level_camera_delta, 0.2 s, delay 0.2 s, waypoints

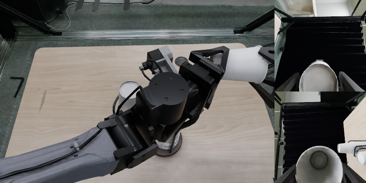R 230 403 329, -82 0 57, -1 100 -2, 76. L 146 398 330, 68 3 73, 3 -100 1, 71. Camera 718, -2 83 56, 100 3 0

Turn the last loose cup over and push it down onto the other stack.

R500500500500500501498 L501502500500502502486
